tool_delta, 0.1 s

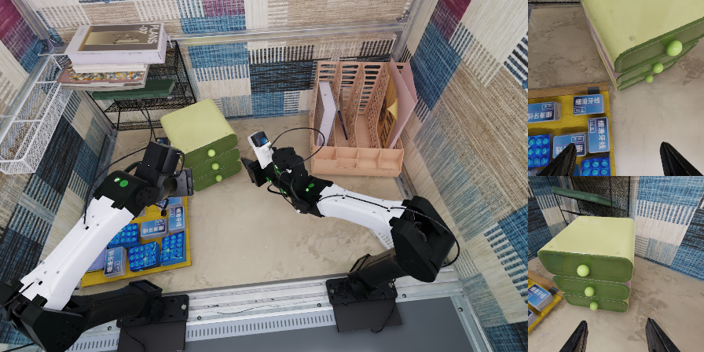R -51 651 498, -61 27 74, 77 0 64, 50. L -261 648 413, -7 78 62, 100 2 9, 73. Camera 901, -2 84 55, 100 2 0

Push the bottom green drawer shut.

R500500500500500500501 L509501495499505499501
